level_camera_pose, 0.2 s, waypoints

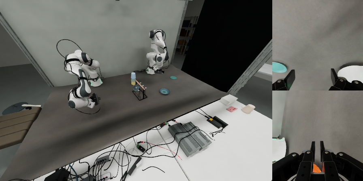R -451 726 761, 22 57 79, 29 74 -61, 13. L 387 669 1309, 24 84 49, -92 3 39, 78. Camera 828, 0 62 78, 100 0 0
R387681440522557579529574439013 L597667577524584549408503539078

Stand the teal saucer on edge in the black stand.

R365683431515559580511579440013 L617673582538578549408539510078
